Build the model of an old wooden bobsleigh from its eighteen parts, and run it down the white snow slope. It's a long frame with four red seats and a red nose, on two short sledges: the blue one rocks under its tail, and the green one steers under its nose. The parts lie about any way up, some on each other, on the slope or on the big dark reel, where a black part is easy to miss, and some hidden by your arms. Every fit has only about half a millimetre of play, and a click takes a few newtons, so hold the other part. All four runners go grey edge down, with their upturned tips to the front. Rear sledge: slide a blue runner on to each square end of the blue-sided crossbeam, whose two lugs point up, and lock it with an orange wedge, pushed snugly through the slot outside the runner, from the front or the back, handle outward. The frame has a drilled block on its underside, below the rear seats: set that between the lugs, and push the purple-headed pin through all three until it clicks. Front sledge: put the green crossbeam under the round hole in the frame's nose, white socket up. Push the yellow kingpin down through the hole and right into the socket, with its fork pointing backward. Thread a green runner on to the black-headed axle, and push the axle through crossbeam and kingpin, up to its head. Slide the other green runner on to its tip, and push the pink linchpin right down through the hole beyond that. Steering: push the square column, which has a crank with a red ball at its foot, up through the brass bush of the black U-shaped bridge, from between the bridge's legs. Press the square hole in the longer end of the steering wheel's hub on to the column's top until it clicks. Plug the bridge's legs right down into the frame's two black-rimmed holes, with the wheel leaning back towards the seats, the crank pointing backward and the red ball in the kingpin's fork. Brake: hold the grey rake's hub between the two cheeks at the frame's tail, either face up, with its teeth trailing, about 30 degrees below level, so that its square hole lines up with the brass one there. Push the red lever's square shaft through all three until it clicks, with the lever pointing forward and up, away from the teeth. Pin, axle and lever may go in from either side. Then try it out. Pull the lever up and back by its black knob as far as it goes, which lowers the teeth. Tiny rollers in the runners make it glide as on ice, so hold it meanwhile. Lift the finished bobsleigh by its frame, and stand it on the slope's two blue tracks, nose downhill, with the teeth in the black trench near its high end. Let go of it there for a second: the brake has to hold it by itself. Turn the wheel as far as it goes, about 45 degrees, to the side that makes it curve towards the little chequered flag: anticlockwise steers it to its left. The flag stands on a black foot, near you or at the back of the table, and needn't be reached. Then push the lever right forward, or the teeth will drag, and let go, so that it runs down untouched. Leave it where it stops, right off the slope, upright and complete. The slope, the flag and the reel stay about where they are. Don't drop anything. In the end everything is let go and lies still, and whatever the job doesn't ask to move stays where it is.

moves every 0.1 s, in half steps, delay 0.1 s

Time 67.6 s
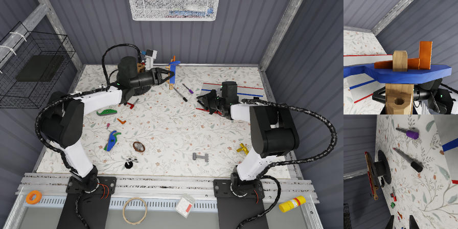C556 R530683397439551560531586459017 L500642400593511536531426441022

R560498497504504450500 L507592556504484546490
R558492491504498450500 L506598550502486548490
R555488485504494450500 L510604540502488550490
R551484480504488450500 L511610530500492554490
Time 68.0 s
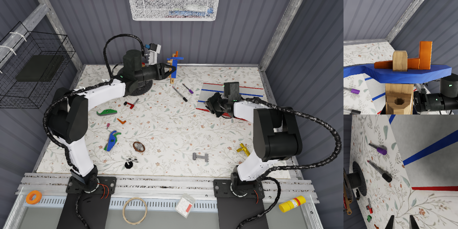C556 R540689393456569557549572451017 L501643409588518543545441433022

R549480476504484450500 L511618520499496556490
R543472476504478452500 L508624508497498558490
R539466474504474452500 L508632498495502560490
R531458475506468456500 L507638484491506562490
